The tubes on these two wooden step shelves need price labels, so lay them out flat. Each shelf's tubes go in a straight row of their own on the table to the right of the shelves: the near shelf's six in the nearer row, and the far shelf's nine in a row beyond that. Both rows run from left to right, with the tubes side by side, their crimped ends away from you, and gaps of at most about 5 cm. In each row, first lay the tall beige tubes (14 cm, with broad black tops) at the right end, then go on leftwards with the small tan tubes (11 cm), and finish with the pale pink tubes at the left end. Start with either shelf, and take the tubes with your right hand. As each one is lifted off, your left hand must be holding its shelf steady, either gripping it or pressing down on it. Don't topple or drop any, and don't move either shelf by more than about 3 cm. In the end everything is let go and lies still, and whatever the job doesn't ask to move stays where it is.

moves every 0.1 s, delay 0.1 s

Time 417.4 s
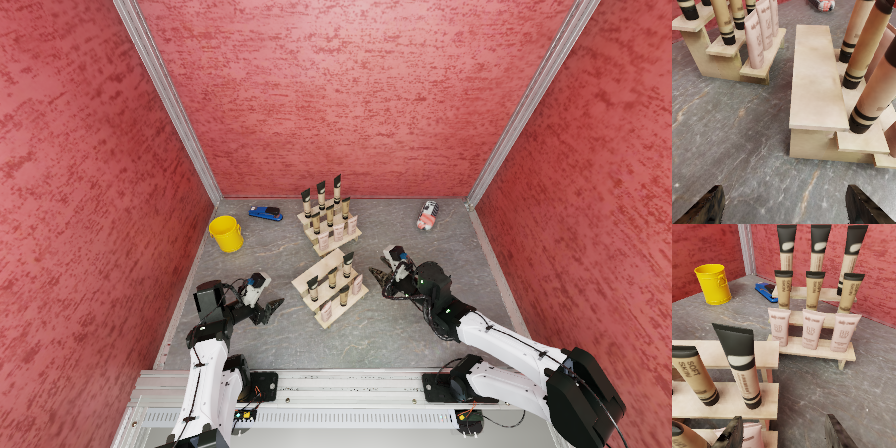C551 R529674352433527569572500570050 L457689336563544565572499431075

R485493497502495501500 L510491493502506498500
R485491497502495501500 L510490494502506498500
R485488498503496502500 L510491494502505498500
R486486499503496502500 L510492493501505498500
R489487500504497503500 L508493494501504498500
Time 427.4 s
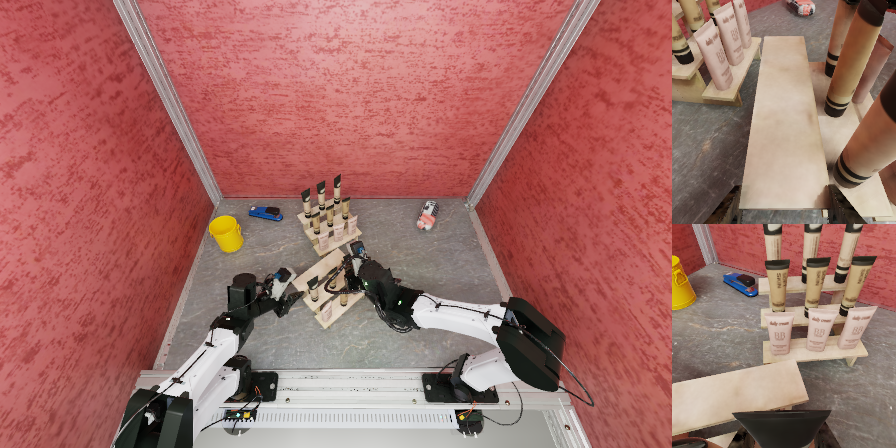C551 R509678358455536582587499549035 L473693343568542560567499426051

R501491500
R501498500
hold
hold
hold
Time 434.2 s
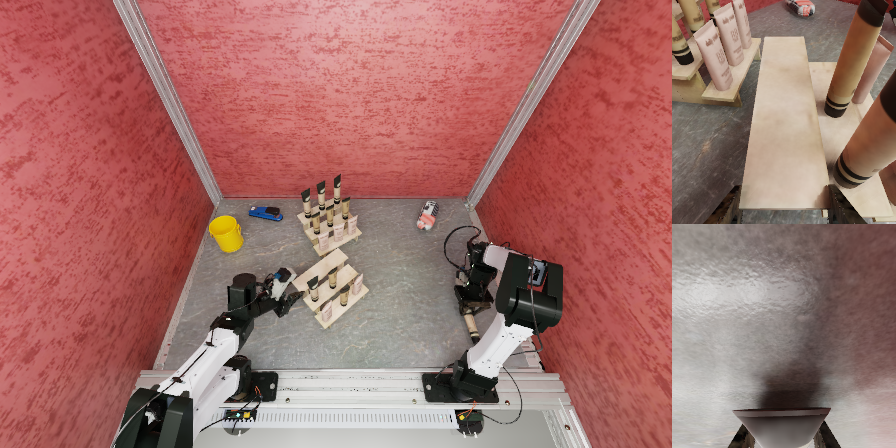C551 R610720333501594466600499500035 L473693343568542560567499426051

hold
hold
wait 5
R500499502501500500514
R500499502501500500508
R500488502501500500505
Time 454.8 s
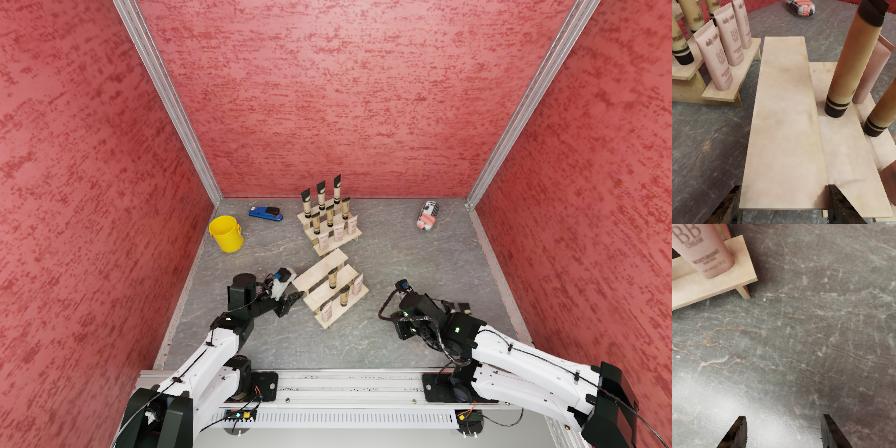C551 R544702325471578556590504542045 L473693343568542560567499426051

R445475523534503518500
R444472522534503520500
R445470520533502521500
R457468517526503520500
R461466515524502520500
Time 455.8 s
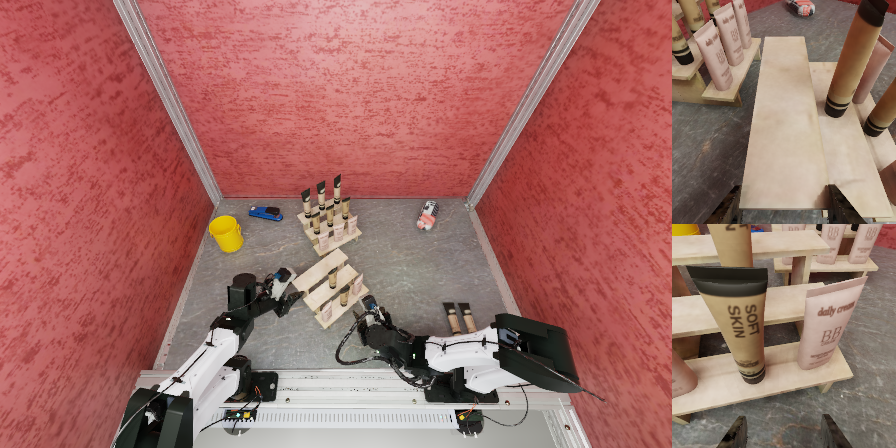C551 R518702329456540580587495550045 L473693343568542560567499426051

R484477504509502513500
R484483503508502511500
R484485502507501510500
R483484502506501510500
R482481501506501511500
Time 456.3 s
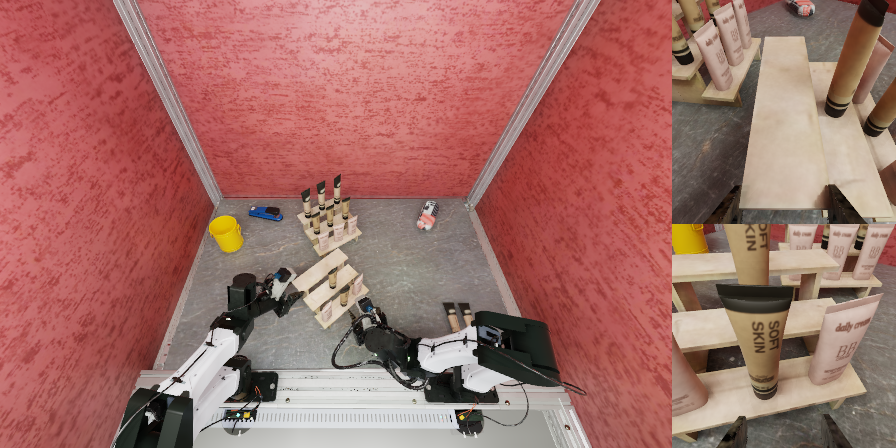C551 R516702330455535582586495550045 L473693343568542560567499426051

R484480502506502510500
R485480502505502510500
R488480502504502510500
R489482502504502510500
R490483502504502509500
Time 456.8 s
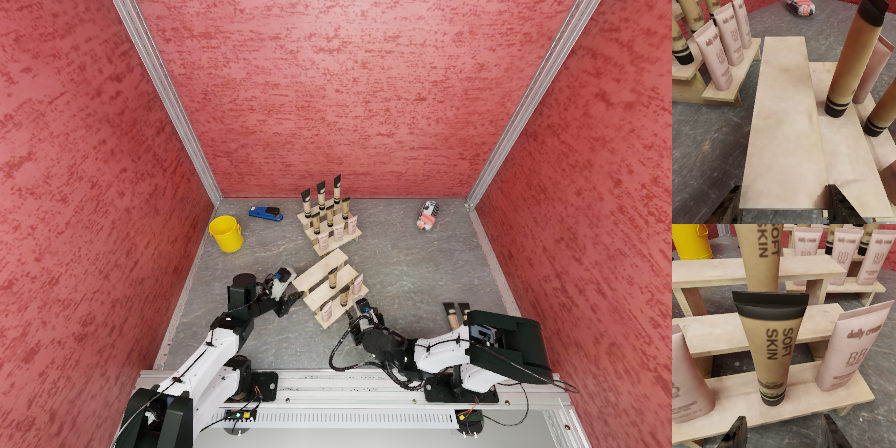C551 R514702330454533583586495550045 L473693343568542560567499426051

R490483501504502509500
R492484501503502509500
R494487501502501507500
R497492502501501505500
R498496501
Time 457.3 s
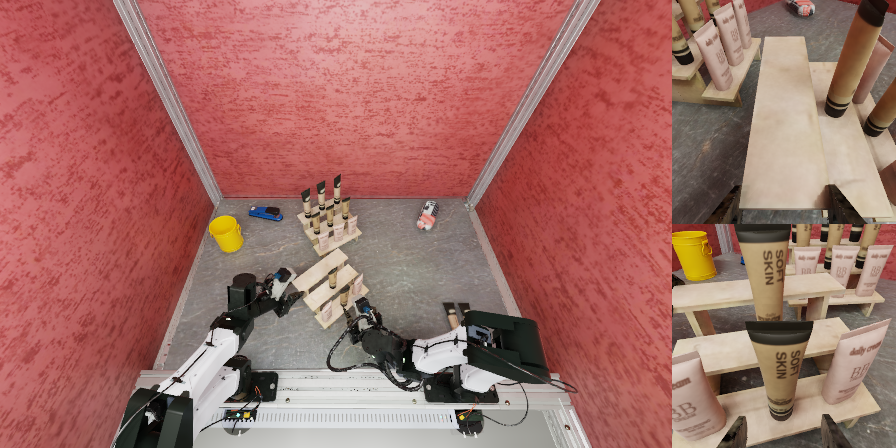C551 R512698330453527584587499549045 L473693343568542560567499426051

hold
hold
hold
R500502500
R500502500
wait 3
R497503505
R493505511
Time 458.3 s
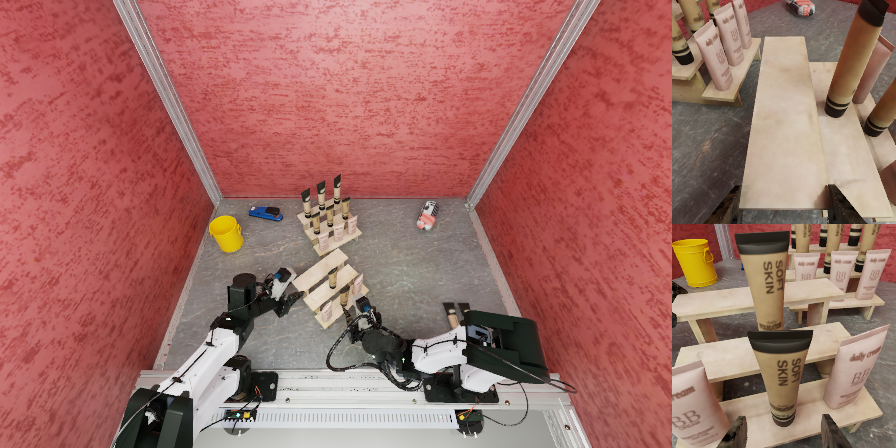C551 R511697330453526584587500548045 L473693343568542560567499426051

R489507515
R488505518
R489502514
R491500511
R493498507
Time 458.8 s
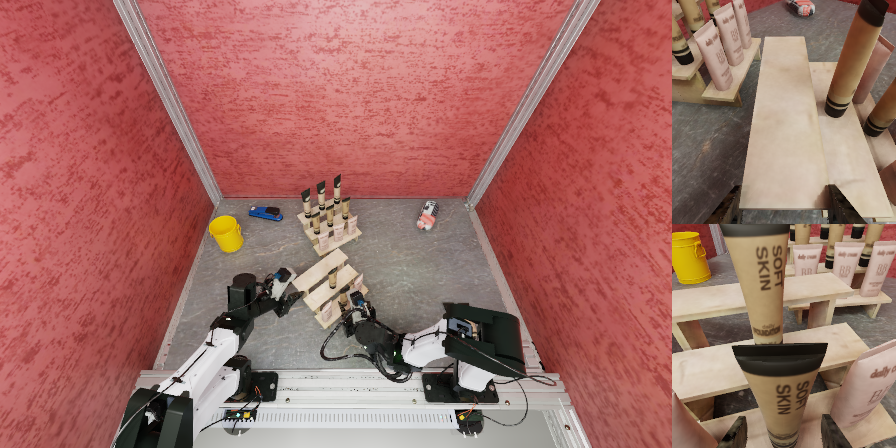C551 R507700336454527585588501547045 L473693343568542560567499426051

R495499505
R496499503
R497499502
R498499502
R499499503
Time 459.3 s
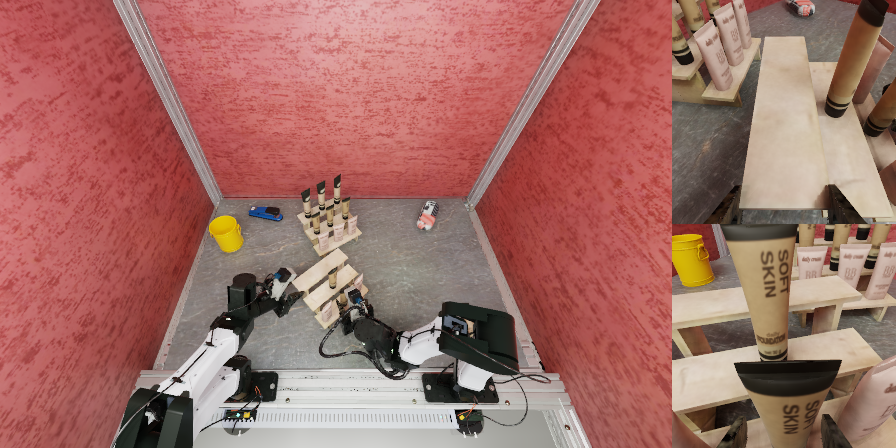C551 R506700337453527584588501548045 L473693343568542560567499426051

R499499503501500499491
R499500502501500499491
R499499501501499499476
R500500501500500499481
R501500501500500500490
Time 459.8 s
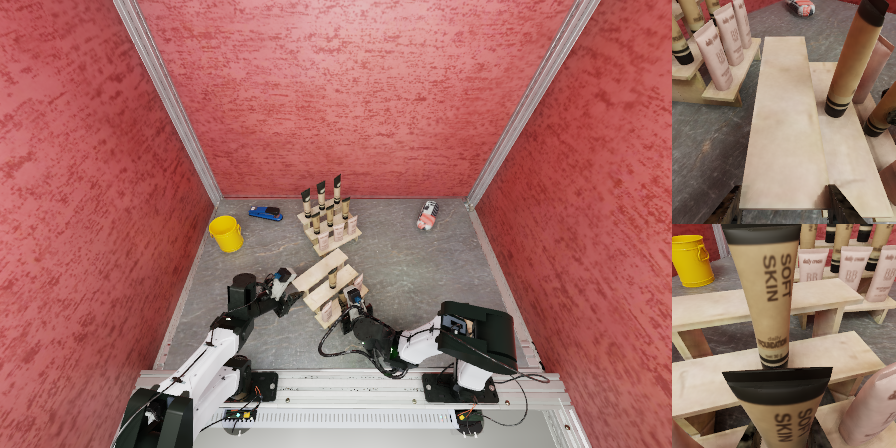C551 R506700337453527584587500549026 L473693343568542560567499426051

R501500500500500500492
R500500500500500500492
R500500500500500500492
R500496500
R500492500
R502486498
R503480496
R502481496
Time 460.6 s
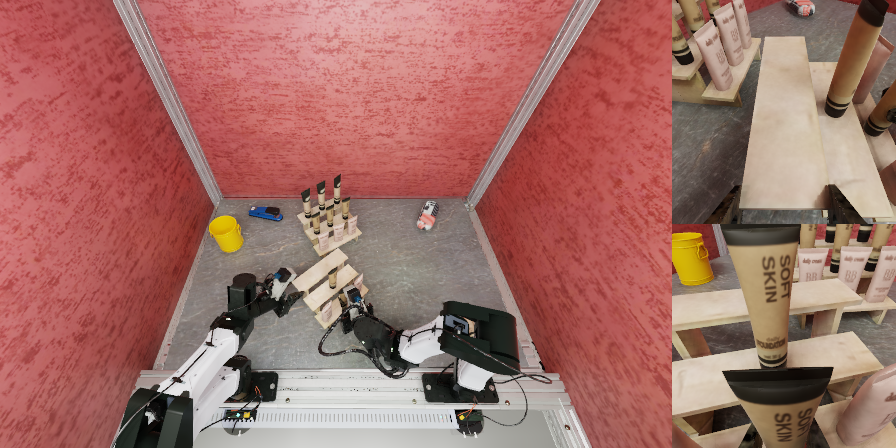C551 R506698337453527584587500549026 L473693343568542560567499426051

R501488497
R501497498
R501499498
R500497498
R500496498
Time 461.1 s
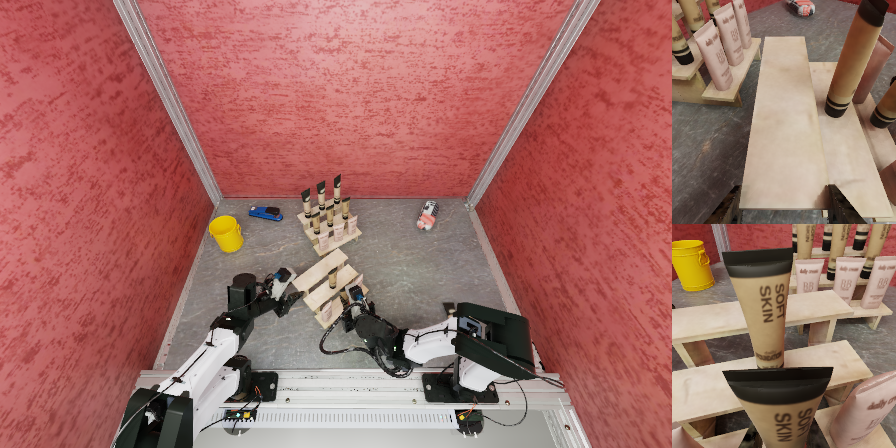C551 R507696337454527584587500548026 L473693343568542560567499426051

R499495499
R499494499
R499494500
R500497500
hold
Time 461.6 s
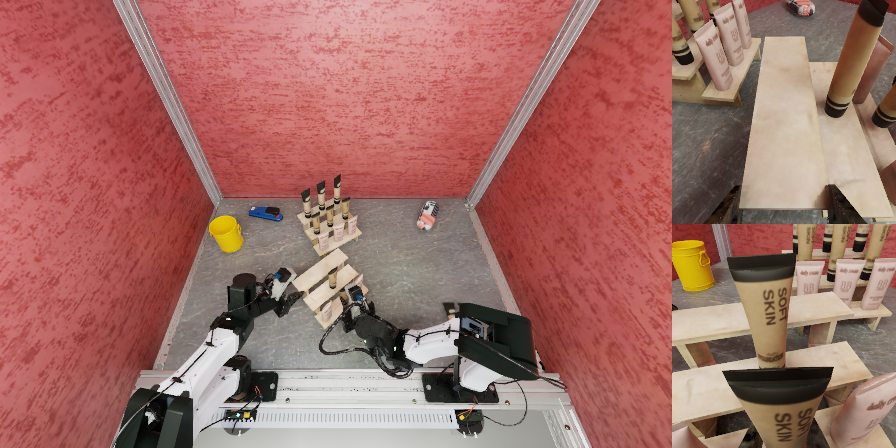C551 R507695337454527584588499548026 L473693343568542560567499426051

hold
hold
R509498493497501500490
R517496487494501499490
R529496483488503497490
R540505483482505493490
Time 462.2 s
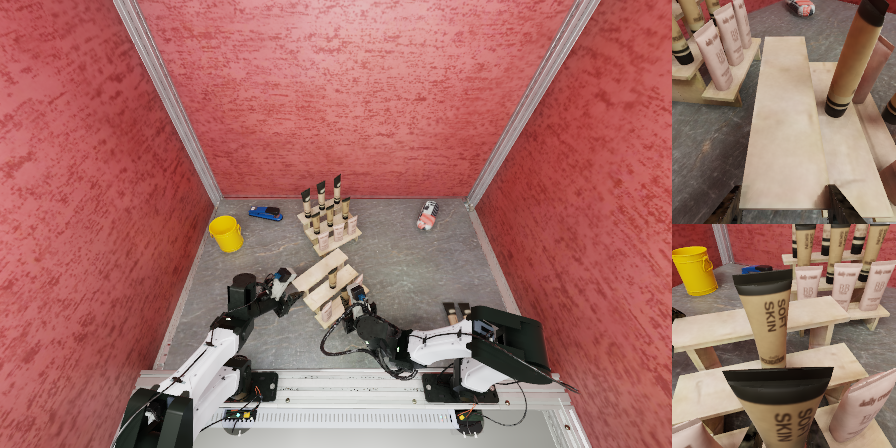C551 R508691335453527584588504548026 L473693343568542560567499426051

R548520484476506488490
R550530484472506485490
R549532486470506484490
R549531487469506485490
R551531487469505485490
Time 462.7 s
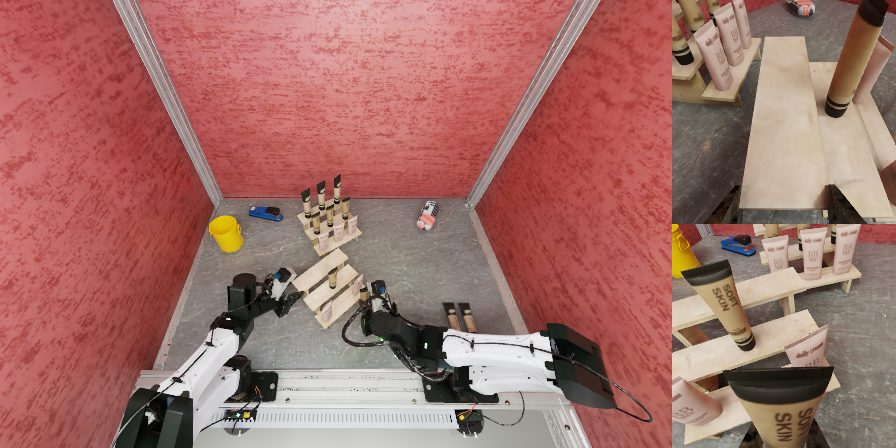C551 R522688330460548578591511540026 L473693343568542560567499426051

R551530485469505486490
R550529483468504487490
R547526482468503488490
R546525482468503489490
R544524481468502490490
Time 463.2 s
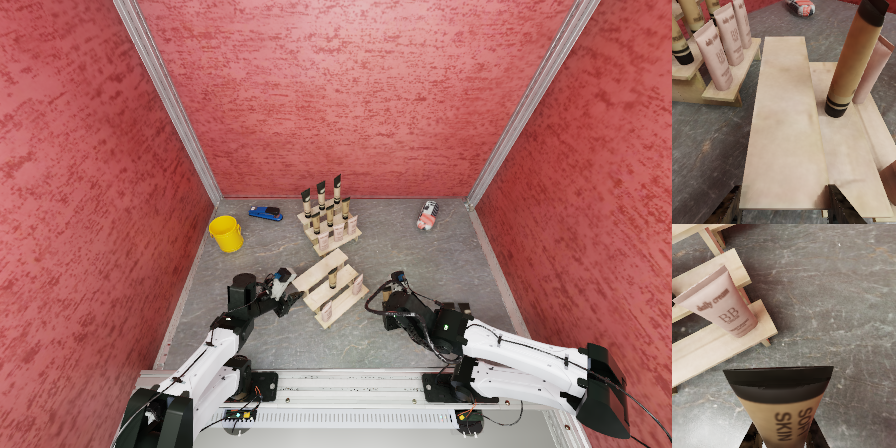C551 R542694330476577559596512524026 L473693343568542560567499426051

R543523481469501491490
R541521480469500492490
R539521480468499493490
R538522480468499493490
R537522480468499494490
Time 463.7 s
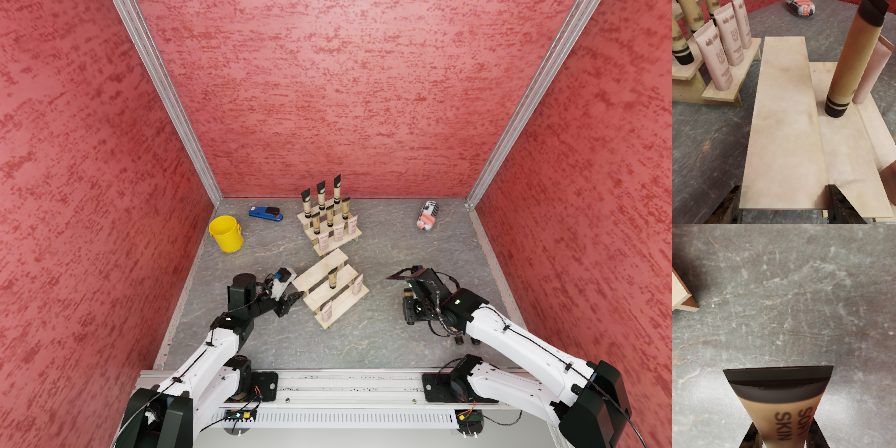C551 R560699329489594532599508510026 L473693343568542560567499426051

R535521480468498495490
R534521481468499496490
R533520481469499497490
R532522481469499497490
R530521481471500498490
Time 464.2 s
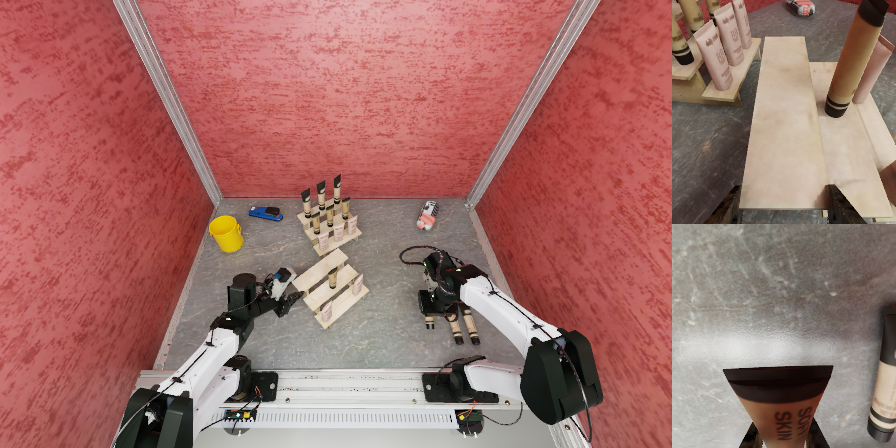C551 R575707328499600500600501500026 L473693343568542560567499426051

R520516483477499499490
R515515483482498500490
R511514484485498501490
R511515485486499501490
R511515486487500501490
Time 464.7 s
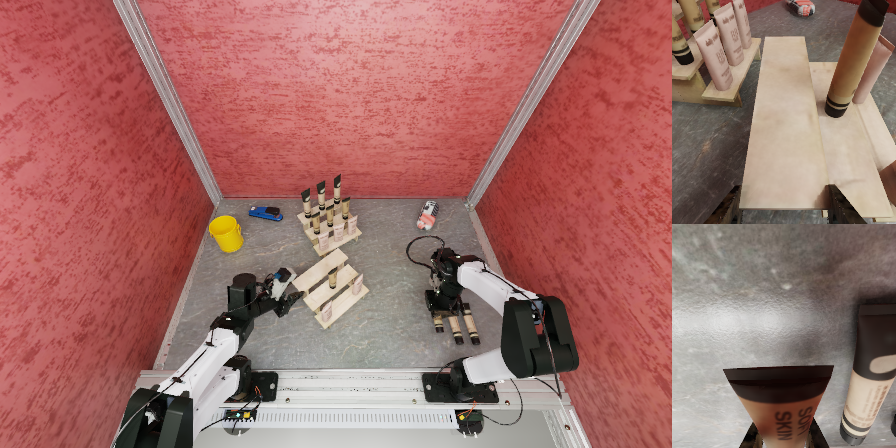C551 R582713328501599483600499499026 L473693343568542560567499426051

R507511487490499501490
R504510488491499501490
R501510487492499501490
R501512486492499501490
R501513484492499502490
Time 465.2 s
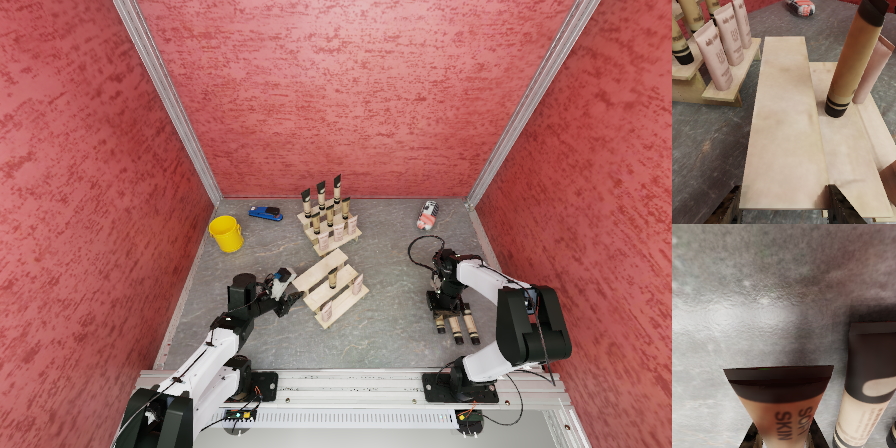C551 R584716329502598482600498499026 L473693343568542560567499426051

R501515482491500502490
R502515480490500502490
R501512480490500501490
R501509480491500502490
R501507479491500502490
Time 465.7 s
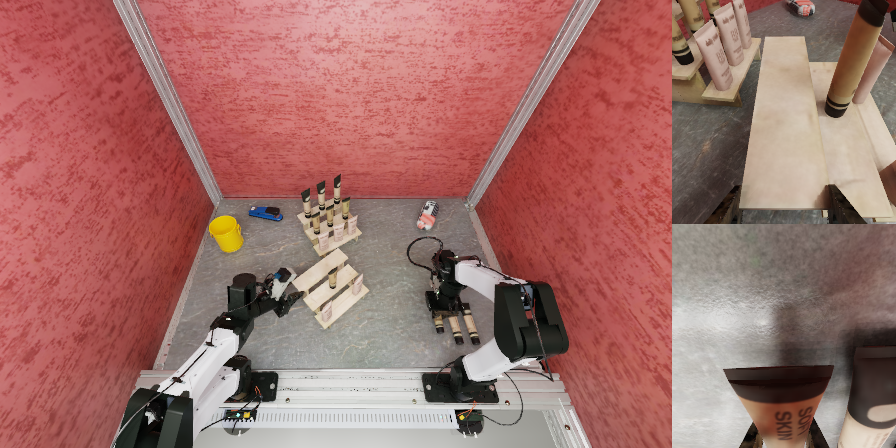C551 R584718330502598483600498500025 L473693343568542560567499426051

R501506478490500501490
R501506478490500501490
R501505478490500501490
R501505479490500501490
R500504483492500501490
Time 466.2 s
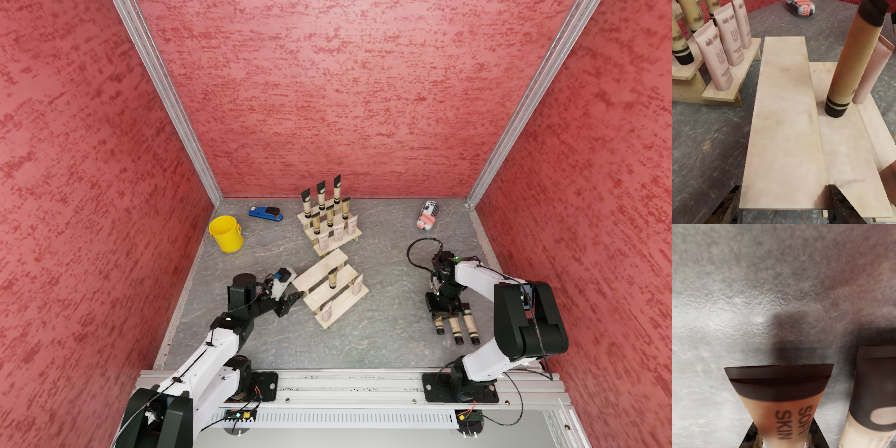C551 R584719328502598480600498500026 L473693343568542560567499426051

R499502490495500501490
R499500496
hold
hold
hold
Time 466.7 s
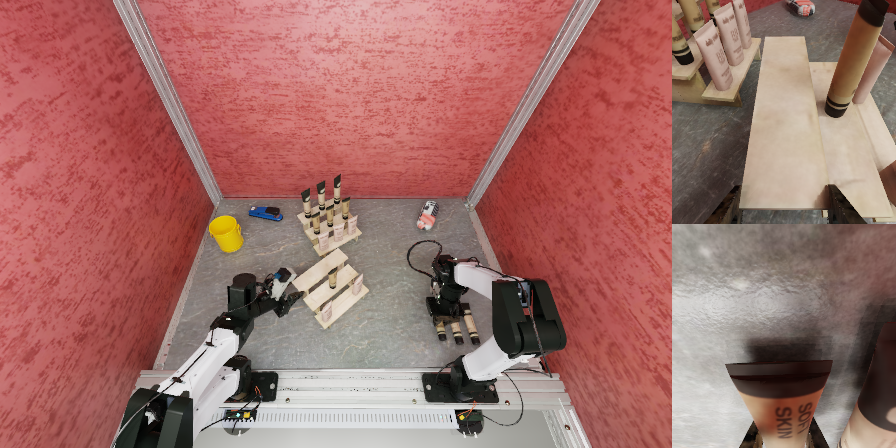C551 R585720324502597475600498500025 L473693343568542560567499426051

hold
R499499501500500500514
R500499501500500500508
R500488501500500500505
R500478502
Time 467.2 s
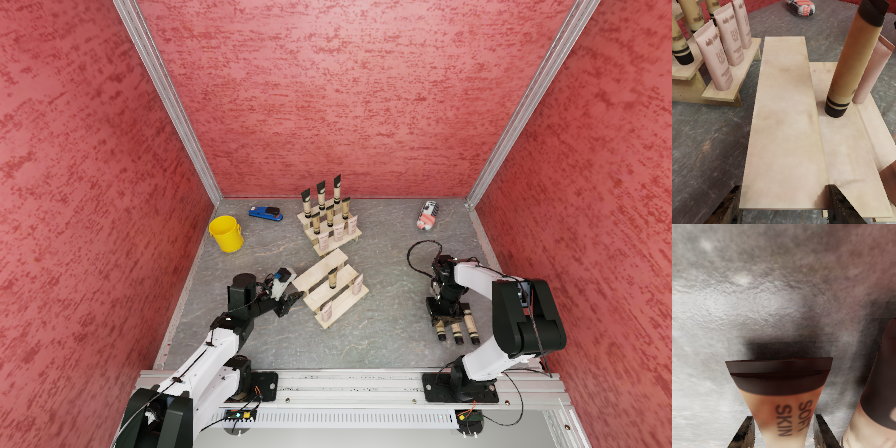C551 R584720324501596473600498500034 L473693343568542560567499426051

R500468504504499501500
R499461506509498502500
R492460506515496505500
R486463506519493507500
R478468508522491508508
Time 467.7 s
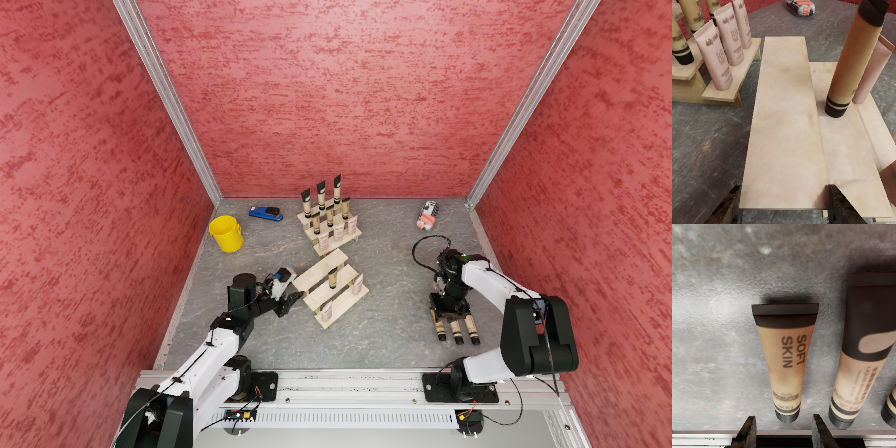C551 R583708324498599484600502502034 L473693343568542560567499426051

R472473509524490508508
R468478508524490509510
R467481509525491509506
R467481513526493510507
R465480517528494511500
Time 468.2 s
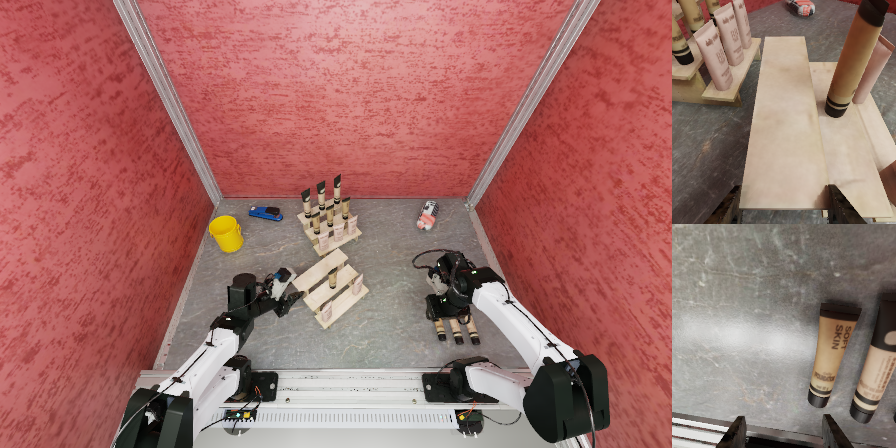C551 R573699324489599510598509519048 L473693343568542560567499426051

R464480520528494511500
R463479521529494512500
R463478522529495512500
R464476524531495512500
R463474526532496512500
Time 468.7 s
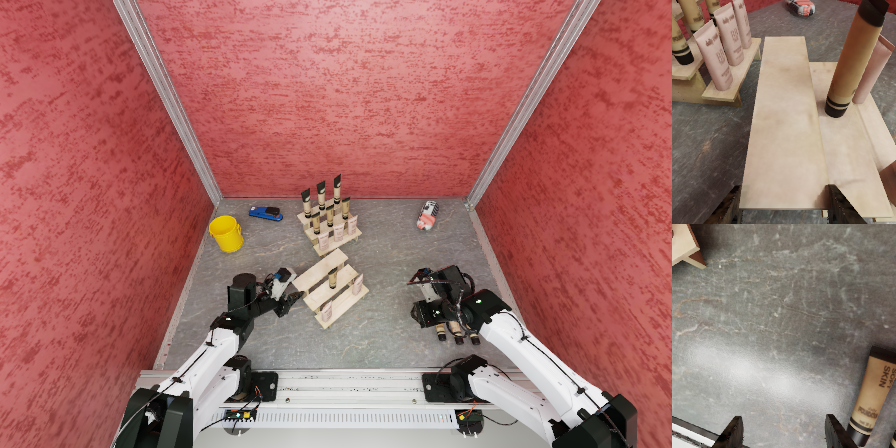C551 R562695324475592532593514534050 L473693343568542560567499426051

R462472527532496513500
R461470527533497514500
R461468528533497515500
R460465528534497516500
R460462528534497517500
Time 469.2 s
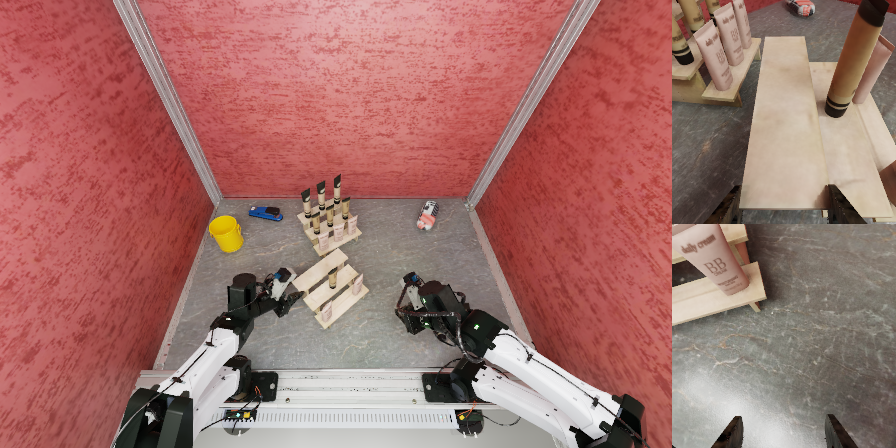C551 R548693327460575553586510551050 L473693343568542560567499426051

R458460527535496519500
R458457526535496520500
R457454525536495520500
R456451524536495520500
R455450522531496519500
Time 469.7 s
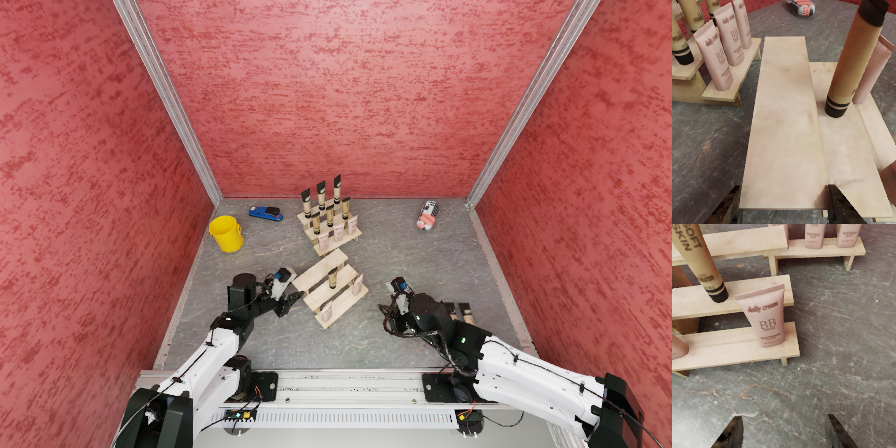C551 R535691331446551567579502562050 L473693343568542560567499426051

R456449520526498518500
R456447519521500518500
R457446518517501517500
R456446518514502517500
R457447517512502517500
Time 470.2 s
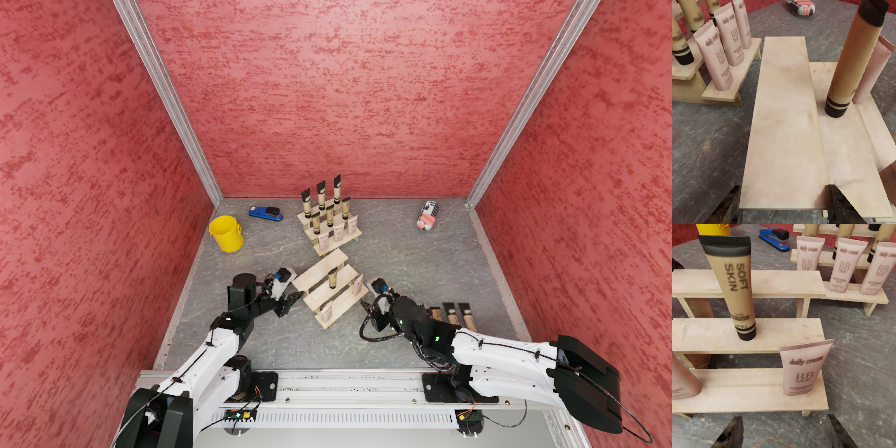C551 R521690336441541570575496566050 L473693343568542560567499426051

R468453513510503515500
R473460511509503514500
R475464511508503513500
R474467511507503513500
R476467509507502513500
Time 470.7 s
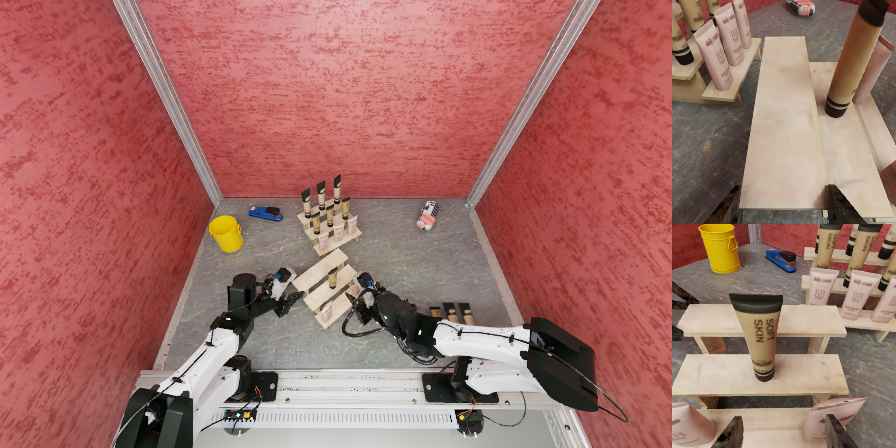C551 R512687338441538571575495565050 L473693343568542560567499426051

R479467508507502514500
R481468508507502514500
R481469508506502513500
R481469507506502513500
R481470507506502513500
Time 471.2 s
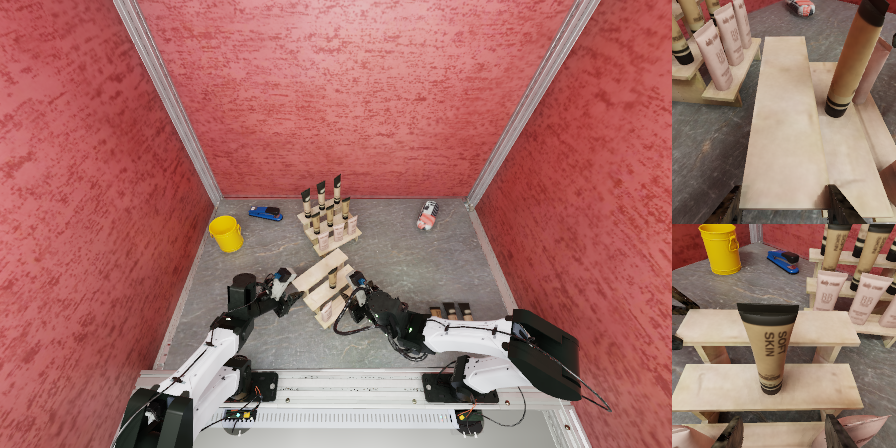C551 R508688340441537571576495565050 L473693343568542560567499426051

R482471507506502513500
R485471506506502513500
R487468505506502513500
R488466505506502514500
R488467504506502513500
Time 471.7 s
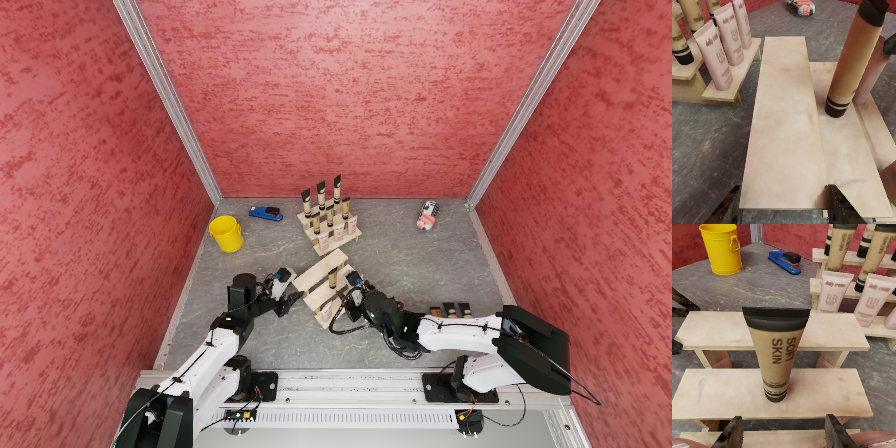C551 R506689340441537572576495565050 L473693343568542560567499426051

R489467504506502513500
R489468504505502513500
R491471504505502512500
R494477504504501509500
R497485502503501506500
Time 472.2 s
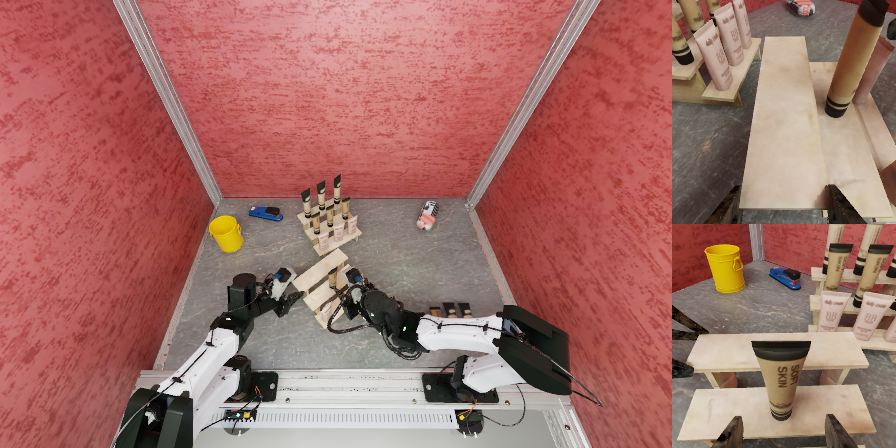C551 R504683341439529574577499564050 L473693343568542560567499426051

R498491501502500503500
R499495500
R499498500
hold
hold
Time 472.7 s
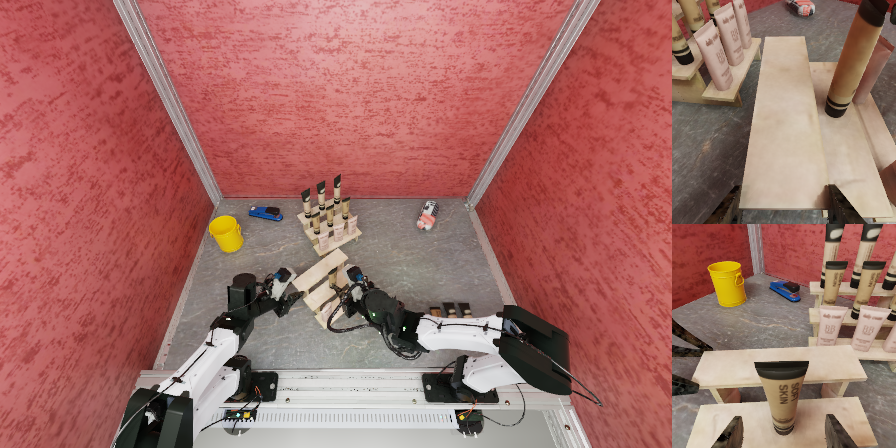C551 R503681342439526574577500564050 L473693343568542560567499426051

hold
R496501504
R491502509
R487505514500499500500
R485511516
R489513515
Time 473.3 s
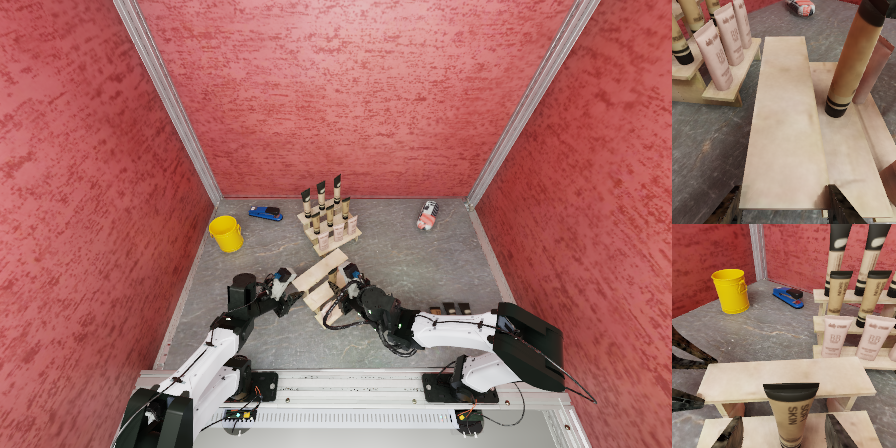C551 R499680344438525574577501564050 L473693343568542560567499426051

R492510513
R494506509
R496506507
R498507505
R500508505
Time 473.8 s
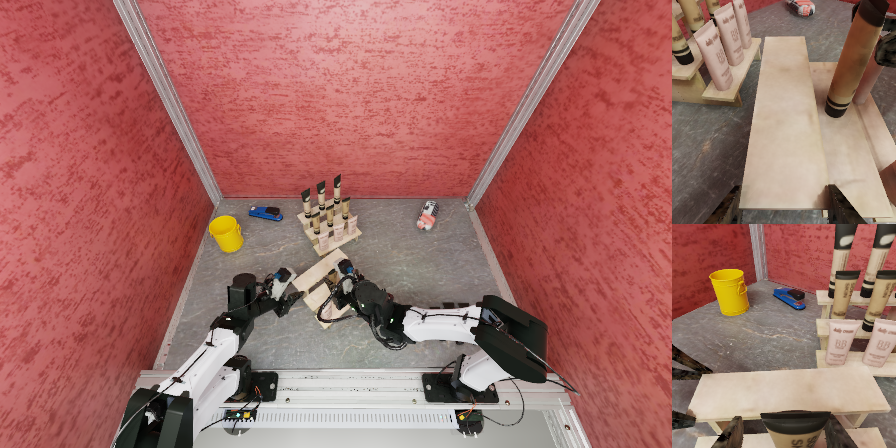C551 R496681347437524574577502564050 L473693343568542560567499426051

R500509504499499498496
R500509504
R500509504499499497492
R501509504499500497494
R501507503500500498479
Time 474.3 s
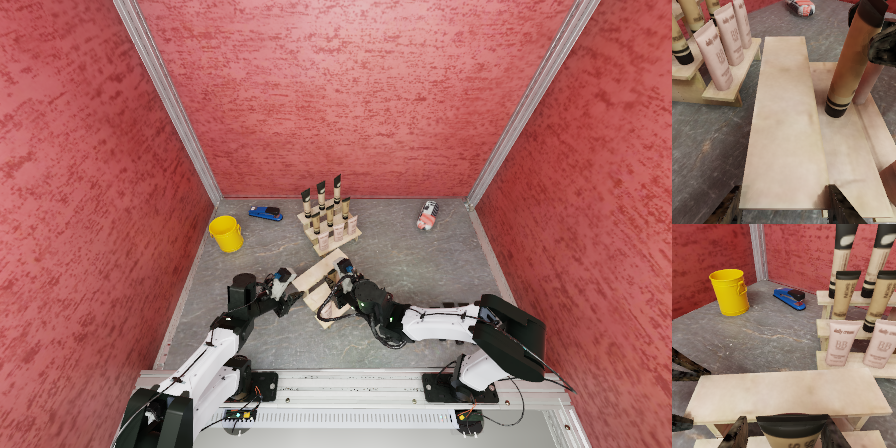C551 R496681348437525574576502564043 L473693343568542560567499426051

R500506501500499498482
R500504500500499499489
R501504500499500499489
R501504500499500499490
R501500500
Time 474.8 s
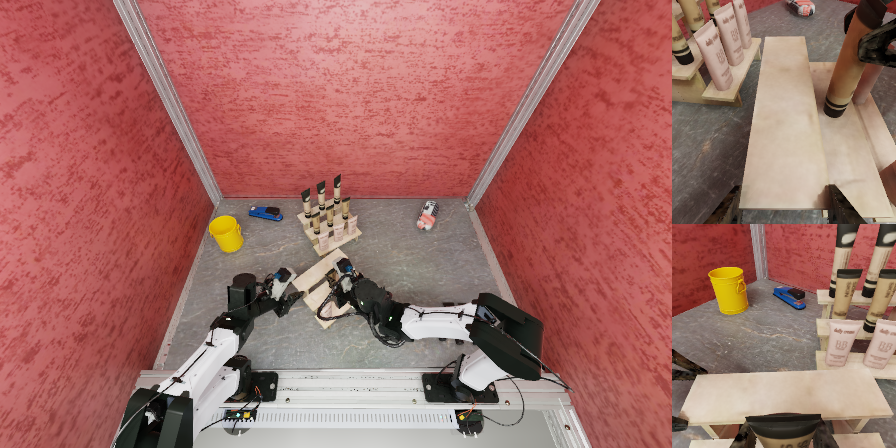C551 R496682348437525574576501565034 L473693343568542560567499426051

R501496500
R503490498
R505484496
R505484496
R504485496
R501487498
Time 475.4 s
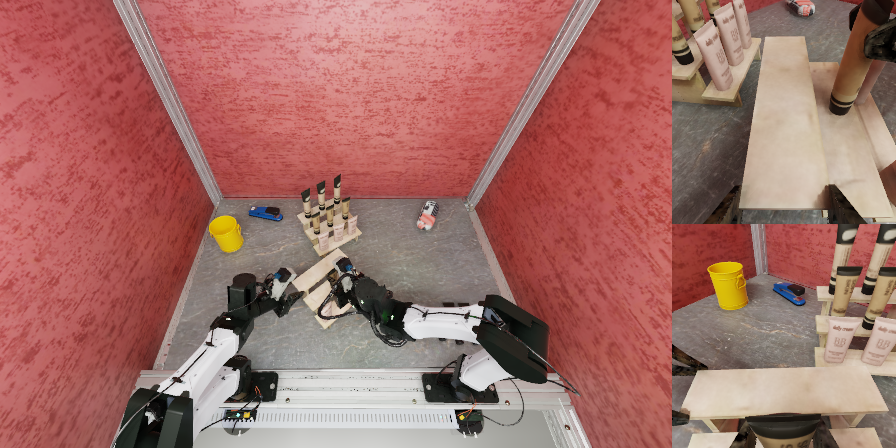C551 R497681348437528573576500565034 L473693343568542560567499426051

R501488498
R500486498502500503490
R500485499502500503490
R500486499502501503490
R500489500
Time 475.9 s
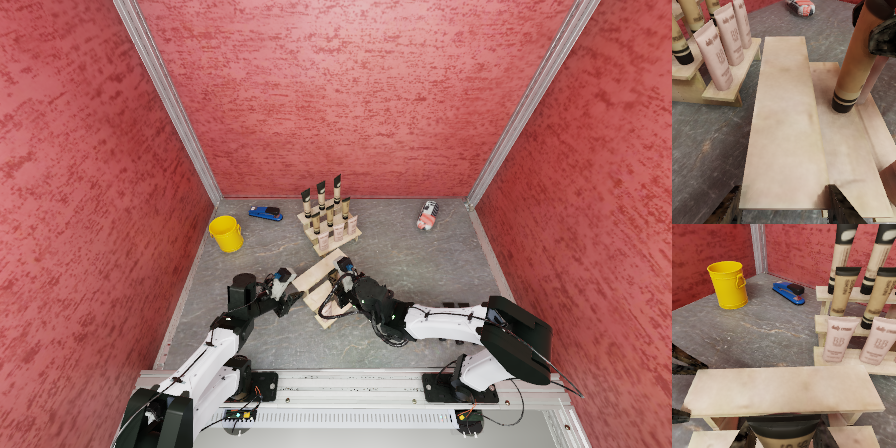C551 R497679347437527573576500565034 L473693343568542560567499426051

R500494500
hold
hold
hold
hold
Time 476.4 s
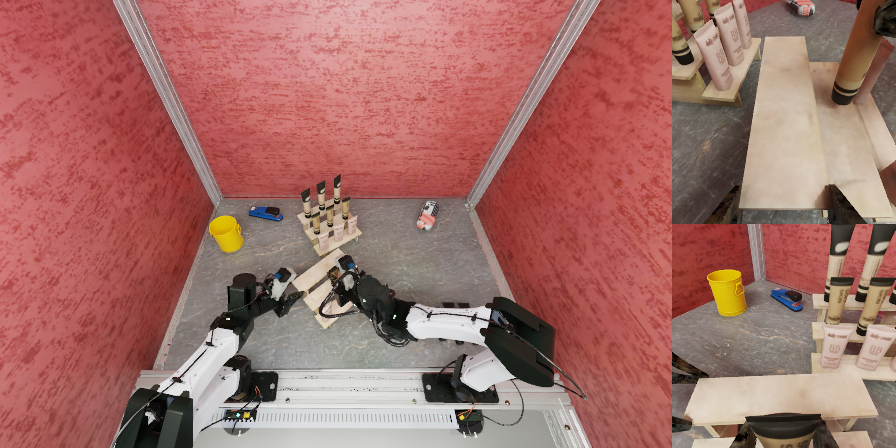C551 R498678348438526574577500564034 L473693343568542560567499426051

hold
hold
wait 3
R502491494
R503481488
R509472481496501499490
